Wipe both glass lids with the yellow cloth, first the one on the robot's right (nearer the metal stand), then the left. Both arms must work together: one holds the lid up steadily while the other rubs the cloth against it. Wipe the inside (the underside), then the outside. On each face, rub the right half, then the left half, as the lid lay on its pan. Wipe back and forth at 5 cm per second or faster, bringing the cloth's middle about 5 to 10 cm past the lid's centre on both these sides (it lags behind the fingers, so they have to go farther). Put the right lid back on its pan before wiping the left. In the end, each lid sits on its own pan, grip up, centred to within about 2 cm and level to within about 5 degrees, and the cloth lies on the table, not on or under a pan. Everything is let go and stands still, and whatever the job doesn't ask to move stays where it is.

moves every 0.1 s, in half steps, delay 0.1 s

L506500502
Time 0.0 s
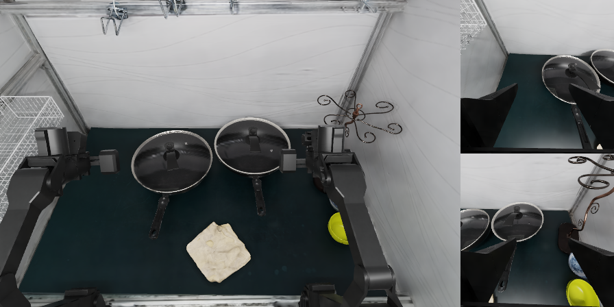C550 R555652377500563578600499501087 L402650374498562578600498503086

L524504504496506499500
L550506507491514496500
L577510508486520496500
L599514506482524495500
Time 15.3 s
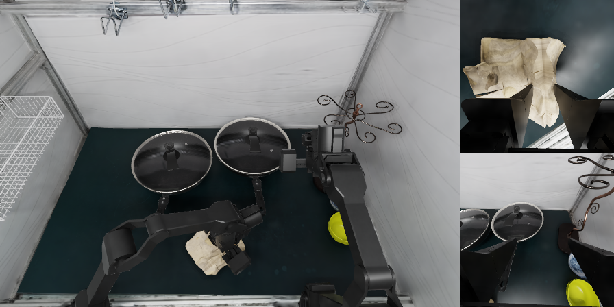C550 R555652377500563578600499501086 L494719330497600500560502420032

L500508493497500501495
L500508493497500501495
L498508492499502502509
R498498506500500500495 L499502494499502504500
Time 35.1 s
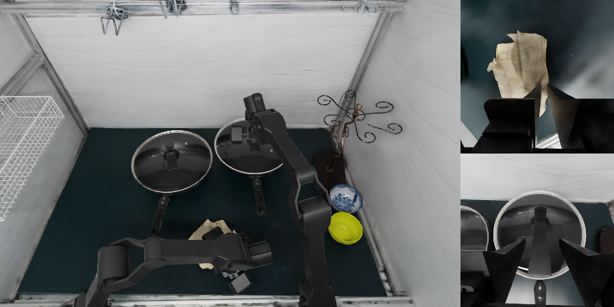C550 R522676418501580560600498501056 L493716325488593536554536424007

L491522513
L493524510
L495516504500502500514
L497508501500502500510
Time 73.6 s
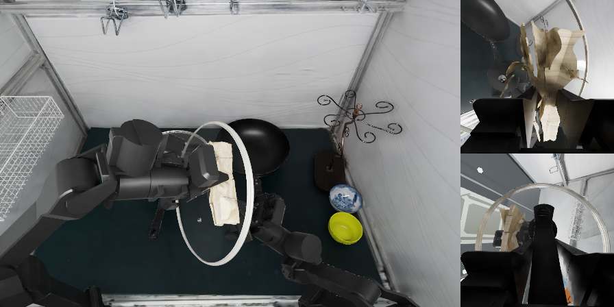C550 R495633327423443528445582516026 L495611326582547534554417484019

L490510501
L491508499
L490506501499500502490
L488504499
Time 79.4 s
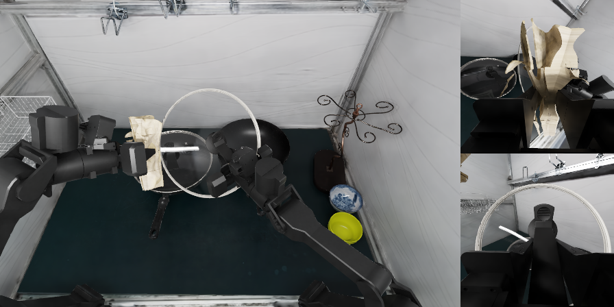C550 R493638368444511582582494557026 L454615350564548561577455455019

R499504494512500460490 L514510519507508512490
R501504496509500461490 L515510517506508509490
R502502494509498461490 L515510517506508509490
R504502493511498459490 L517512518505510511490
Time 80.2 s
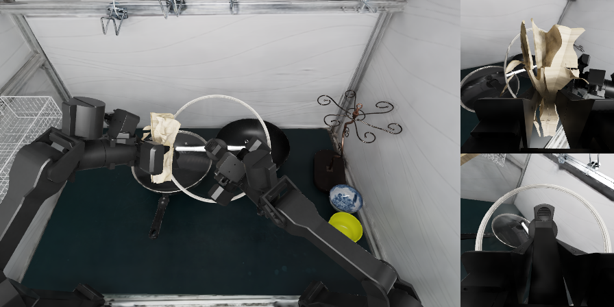C550 R495640365451530582561444556026 L460620357564552556576469442019

R507502490509494461490 L517512514506510509490
R509500489509492461490 L519510515506510509490
R511500488509492461490 L519508515506510509490
R511498488508492462490 L519510515506510506490
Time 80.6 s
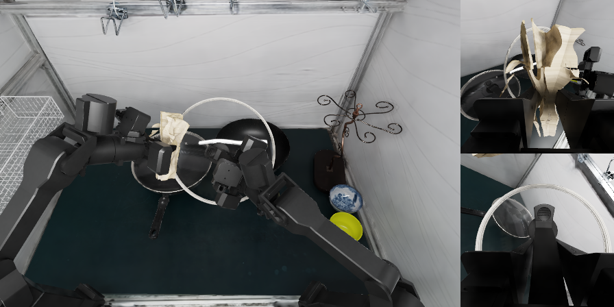C550 R497640363456538582540427555026 L464622360565553554573476436019

R511500488507492461490 L519510515506510506490
R512500489507490461490 L519510515507510507490
R512500489507490464490 L522510514507510507490
R507500493504494479490 L513506509504506505490
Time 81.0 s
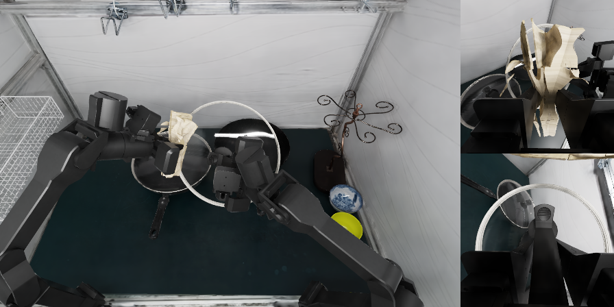C550 R499640360462545581514417553026 L467624363566554552569483430019

R505498496503498488490 L512504508
R504496498502498489490 L514502512
R504498498502496487490 L517506514502502501490
R504500498502496489490 L517504511
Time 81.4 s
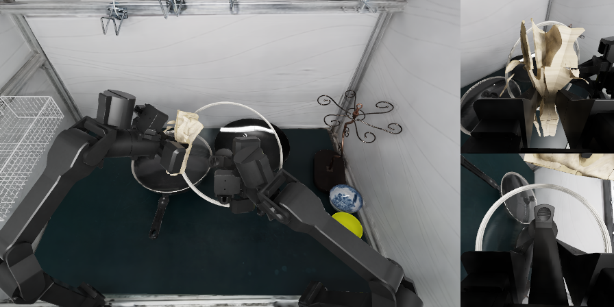C550 R500640360464547581505415552026 L470625365567555551567485428019

R502498497502498494490 L512502508
L510504507
R503498499501500498490 L509502508
R501500498501498496490 L509502508
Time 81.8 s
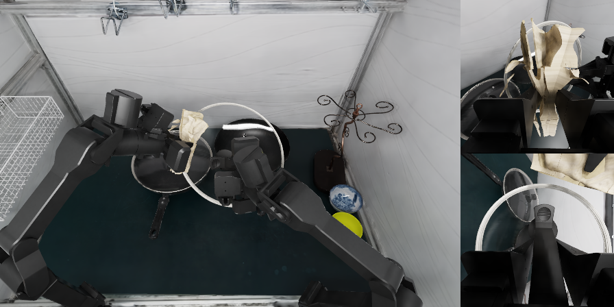C550 R501640359465548580499414551026 L473626366567555551567485427019

L508502506
R501498498499500497490 L510502507
R502498501501500496490 L508502506
R503498499 L508500506
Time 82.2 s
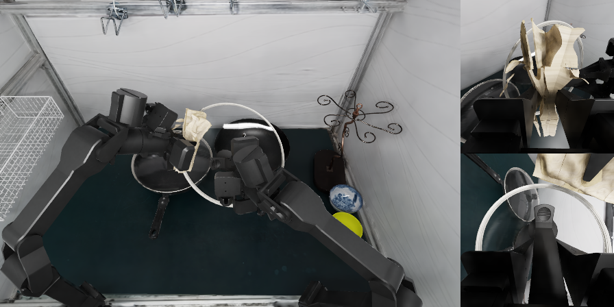C550 R501640359466549580497414551026 L475627368567555551567486427019

L509500504
R503502499501498496490 L508502506
L507502507500502500490
R503500499 L508502506
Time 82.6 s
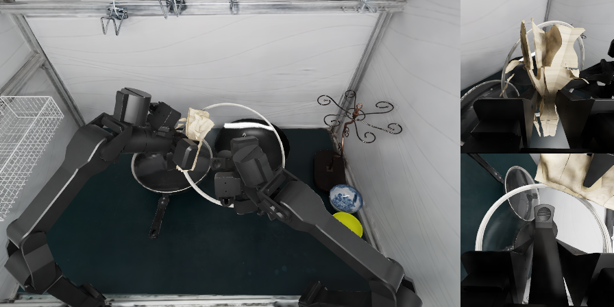C550 R501640359466549580496414551026 L476627369567555550567486427019

R503498499501500496490 L508502506
L509502504
R503500499 L508502506
R501502498501498496490 L506500502
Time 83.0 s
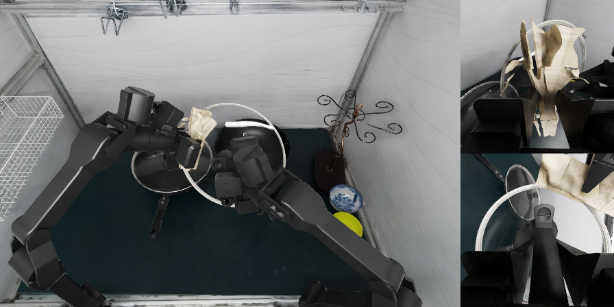C550 R502640359467550580494414551026 L478627370567555550566485426019

L503502502
hold
hold
hold
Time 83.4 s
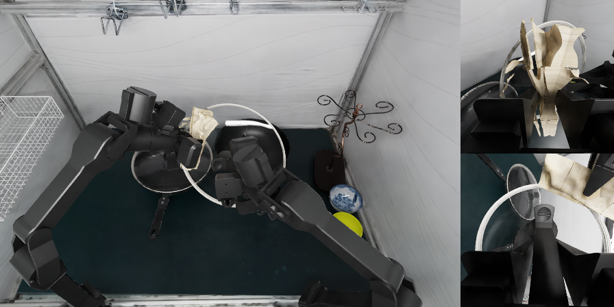C550 R502640359467550580491414550026 L478627370567555550566486426019

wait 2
L509498508
L516494513501500498490
L521490516
L522492517504500498490
L522492517
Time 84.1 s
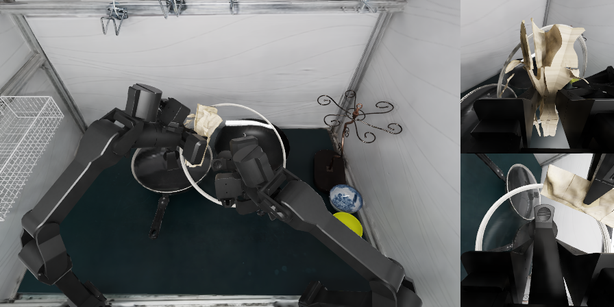C550 R502640359467550580491414550026 L482627373568554550566486426019

L522492517
L522490517503500499490
L524492518
L516492513
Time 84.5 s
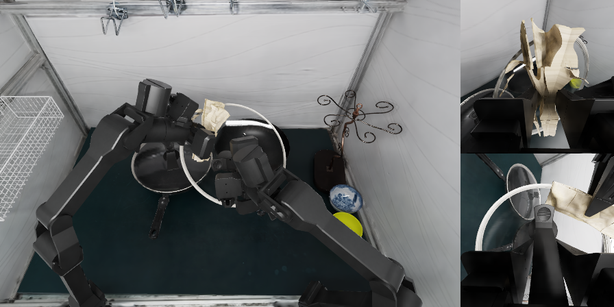C550 R502640359467550580491414550026 L486626376568553551566486426019

L500508500499498497490
L491520492496498495490
L488524489496498495490
L488528489495498497490
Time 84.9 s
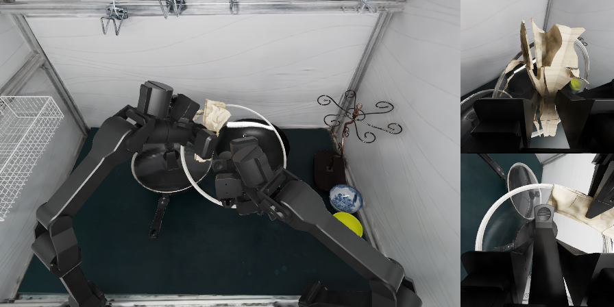C550 R502641359467551579491415551026 L486627376569551552567485427019

R501496503 L489530491495496497490
R502496501 L487530491492496497490
R502496501 L489532491492498497490
L488530489492498497490
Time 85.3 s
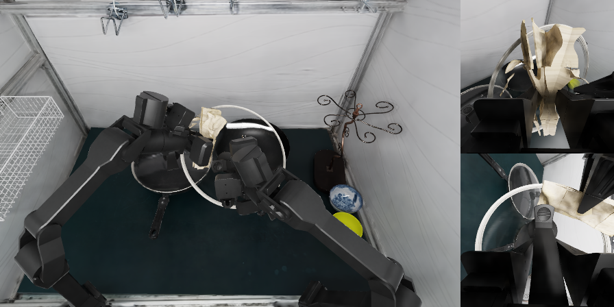C550 R502641359467552579490415552027 L484631373569550552567481429019

L488532492494496498490
L487532491494496498490
L498512499497500501490
L507490507501502503490
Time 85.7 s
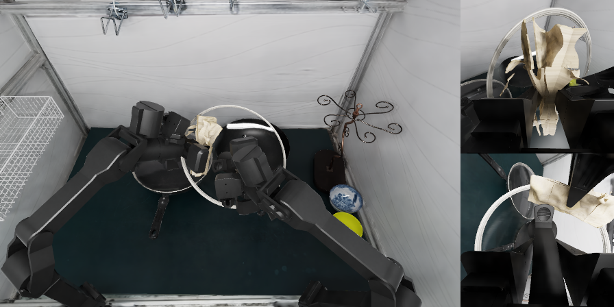C550 R502641359468551579491415551027 L482635371569551551568477431019

L511480512504502505490
L511480512504502505490
R498504499 L511478512505502503490
R497506498 L511476512505502503490
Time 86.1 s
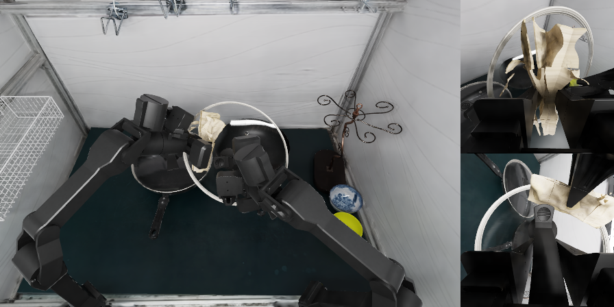C550 R503639360469549581493414550027 L484633373569552551568479429019

R497506498 L514476512505504503490
R497504498 L507486507
L509486508503502502490
L512482511505502503490
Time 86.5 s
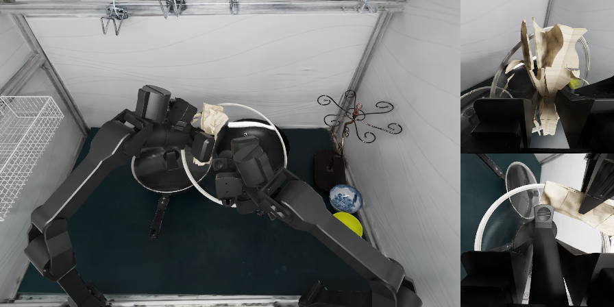C550 R503640359468550580492414550027 L486628375569552551567483428019

L513476513507502504490
L502496504501502503490
L493514496497500498490
L489528491494498498490
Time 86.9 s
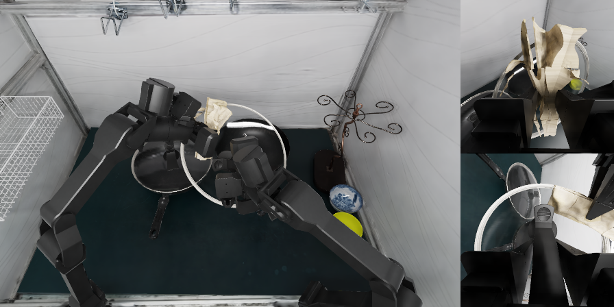C550 R502640359467551580491414551027 L487626377568552551566486426019

R503498502 L489530488494498498490
R503496502 L486530488494498498490
R502494501 L487528491494496498490
L487530491494496498490
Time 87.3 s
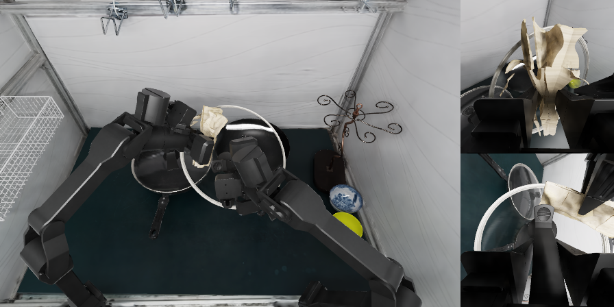C550 R502641359467551579491415551027 L485630374569552551567482428019

L488528489494498498490
L487530491494496494490
L489530491496492488490
L491530492497492486490
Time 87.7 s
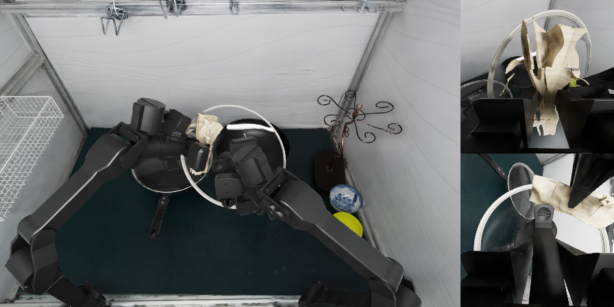C550 R502641359468551579491415551027 L482635372570550551568477430019

L491530492496492488490
L492530490496492485490
L493532488496490481490
L493530488498488477490
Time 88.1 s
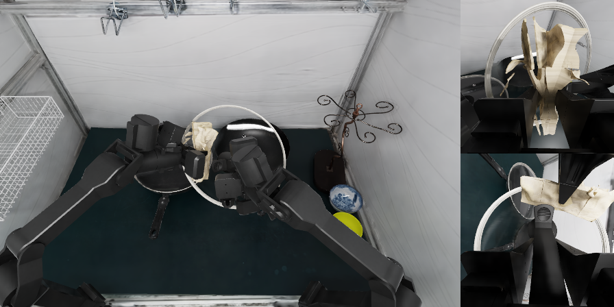C550 R502641359468551579490415551027 L481639369572543555569469435018

L494532491500488478490
L495532489500488478490
L496530488497488479490
L502528487497488479490
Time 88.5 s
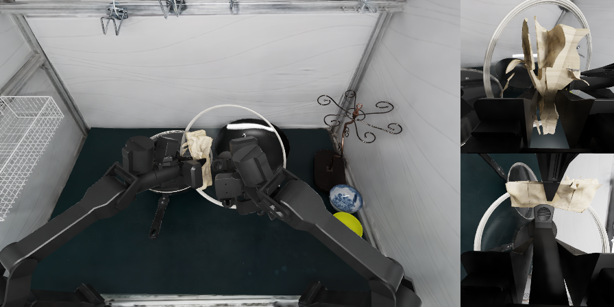C550 R502640359468551580490415551027 L479645367572531561569458440018

L507526486497486479490
L509528487499486480490
L512528486499486480490
L512526486498486477490
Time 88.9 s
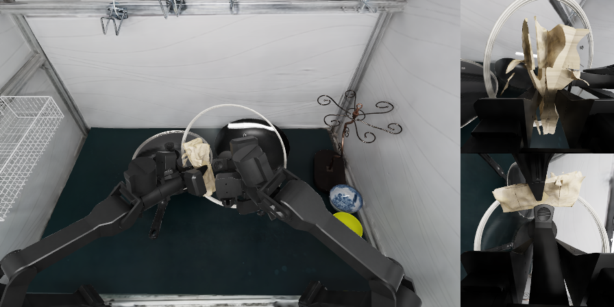C550 R503640359468551580491414551027 L481650364570521569568448448018

L513524484498486477490
R500504500 L513526484498490482490
L514524486497492486490
L514526486495492489490
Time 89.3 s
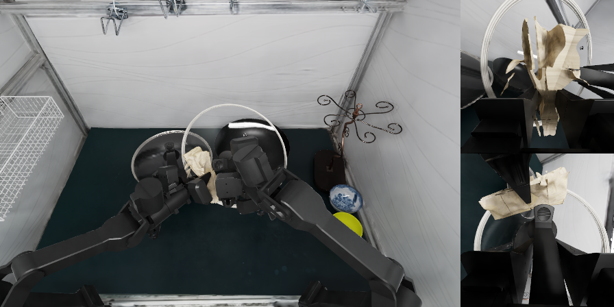C550 R503640359468551580491414551027 L483654361565512575564439454018

L517524485496496492490
L516526487493500496490
L518526488494500498490
L519524486495500497490
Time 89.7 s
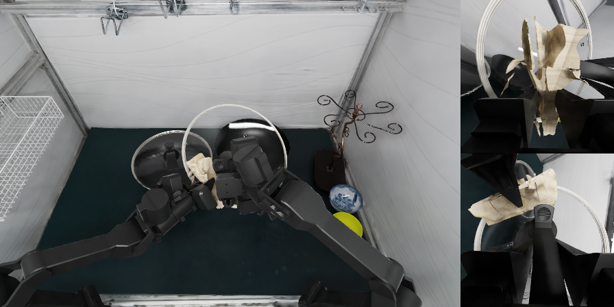C550 R503641359469551580490414551027 L486657359564510577562434457018

L520526484495500497490
L518526483492502497490
L519526482492502497490
L520526484492502497490
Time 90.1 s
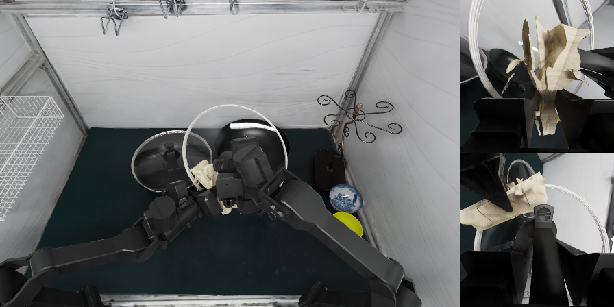C550 R503641359469551580490414551027 L489661356564510576560431459018

L505512496499502502490
L490500508501502506490
L485488512504502508490
L483484515504500508490
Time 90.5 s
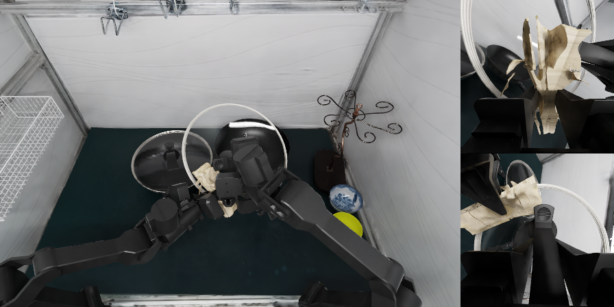C550 R503640359469550581491414550027 L490661355565511575559431459018

L482482517504500505490
R501506498 L481482518504500505490
R501506498 L478480522506498506490
R501508498 L479480520506498506490
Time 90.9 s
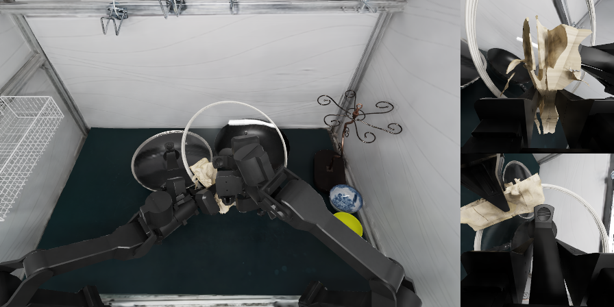C550 R503639360468549582493413549027 L487659357567513574561434456018

R499508497 L478478519507498504490
R499508497 L479478520507498504490
R501508498 L492492509502498501490
R499508497 L506510494497498498490
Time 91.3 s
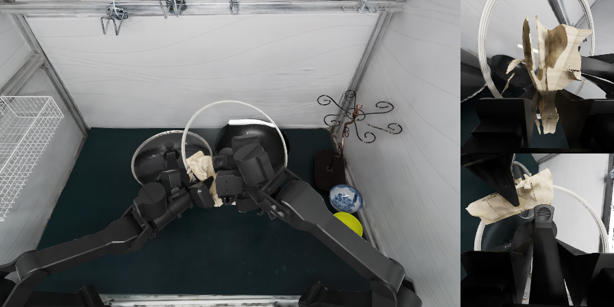C550 R503639360468548582494413549027 L484656360566513574563438454018

R499506497 L513518487496498495490
R500504500 L516518487496498495490
L519518486494498494490
L519520486494498494490
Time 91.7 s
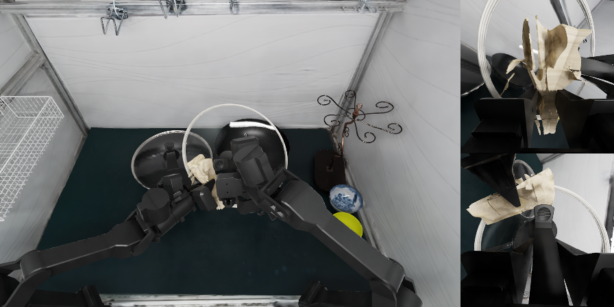C550 R503640359469551580490414551027 L486658358564512576563435457018

L519524486493500496490
L519524486495500497490
L520528484495502497490
L520528484493500496490
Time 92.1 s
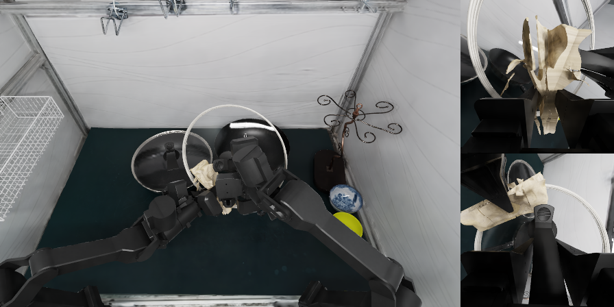C550 R503641359469551580490415551027 L489661356564510576560431459018

L503510495
L489496505499500502490
L482488509503500502490
L481486511503498502490
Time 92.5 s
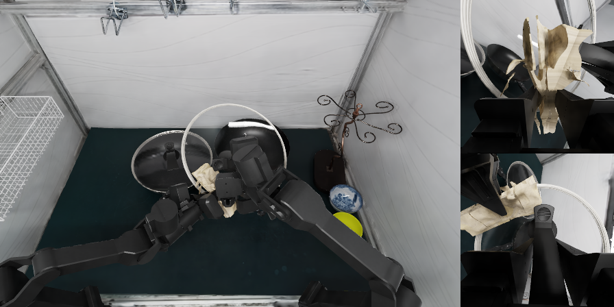C550 R503640359468551580490414550027 L490662354565511575558429460018

R502504501 L480490508
R503504499 L481492504
R503506499 L481494499
R502504501 L485494497502498501490
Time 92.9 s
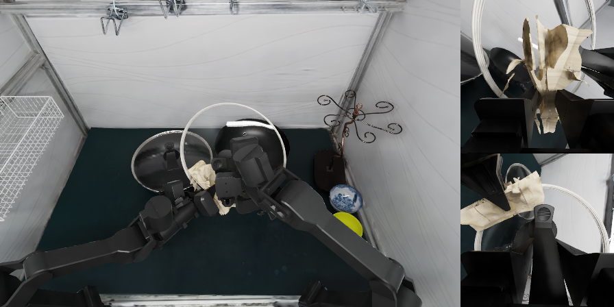C550 R502639359467550580492414550027 L487660355564511576560430460018

L488494497
R501502503 L491496496
L491494496
L492496497
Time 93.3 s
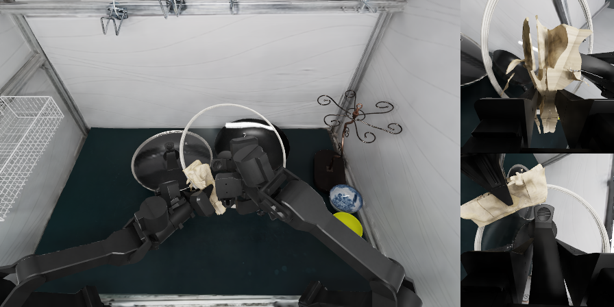C550 R502640359467550580491414550027 L484659355563511577560431460018

L492496497
L492496497
L492494497
L492496497
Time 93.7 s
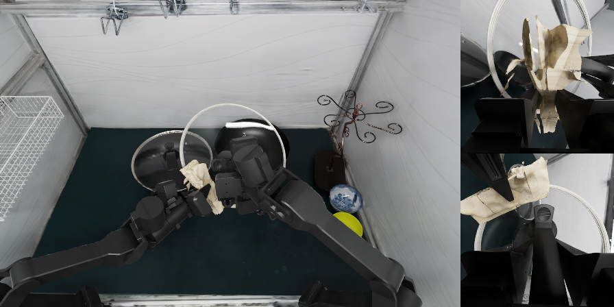C550 R502640359467550580491414550027 L482658354563511577560431460018

L491496496
L491496496502498501490
L492496497
L492496497
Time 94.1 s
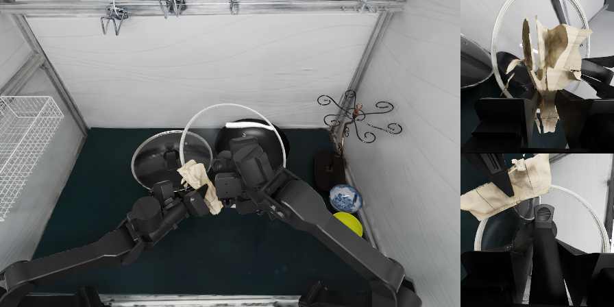C550 R502640359467550580491414550027 L481657354563511577561431460018

L495498497
hold
hold
hold
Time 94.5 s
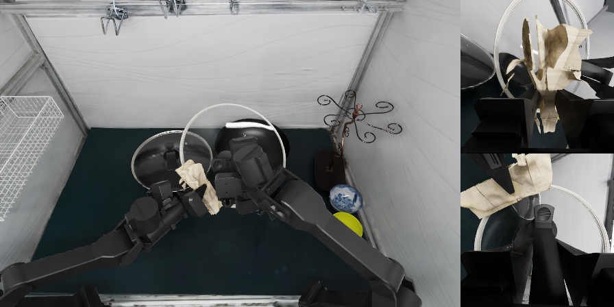C550 R502640359467550580491414551027 L480657354562510578561431460018

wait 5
R501500503499502502490 L492496494
R499502504 L482492488
R500500507498504503490 L477492484
R498498506 L477492484
R500498507498504503490 L478494483
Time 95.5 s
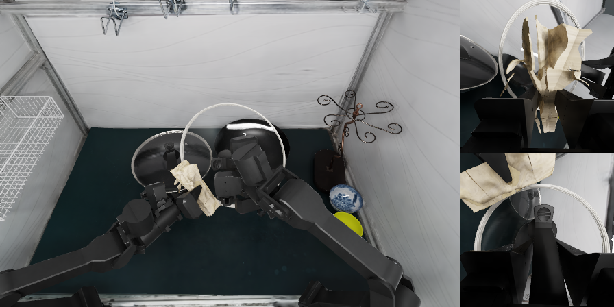C550 R502640360468551580493415551027 L476655351562510578561431460018

R500500507498504503490 L478496483
R498502513494506506490 L481500482501502506490
R499504519493510507490 L484504480501504510490
R502506523490512508490 L496512485499506519490
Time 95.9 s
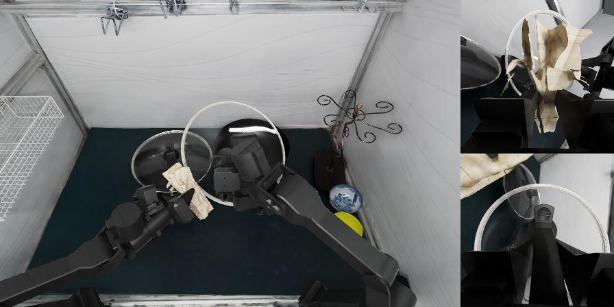C550 R502640362469552580497416554027 L472654348563511577562433460018

R503506524490514508490 L507516490500508522490
R504506529490514508490 L514514493503508524490
R503508528490514508490 L517516492502508526490
R504508527490514508490 L516516491502508526490
